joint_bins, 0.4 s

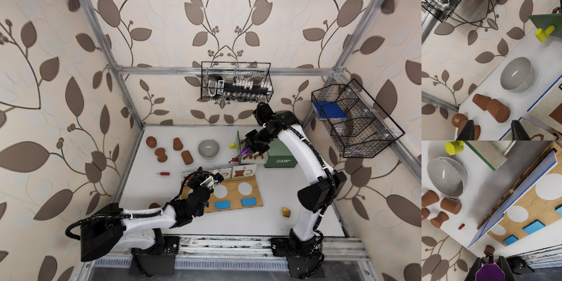R joints 24 108 119 -85 -18 76, 339 -95 263, 12 41 -91, -74 -57 -36, 16. L joints -63 67 25 28 -56 34, 263 99 200, 98 -9 -16, -18 -66 -73, 35. Camera -124 55 898, 63 1 -77, 1 -100 -1

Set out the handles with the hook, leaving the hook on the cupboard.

129 122 132 142 140 97 0 176 83 121 91 182 100 97
